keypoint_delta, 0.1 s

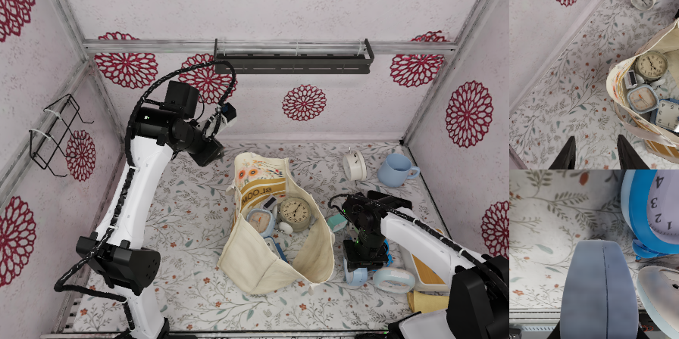R 288 807 317, 1 99 -13, 100 -1 1, 39. L -100 557 529, 35 80 49, 64 18 -75, 41. Camera 891, 0 77 64, 100 0 0

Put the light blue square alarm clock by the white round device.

R500505503512497494478499493 L500500500503501497497499503
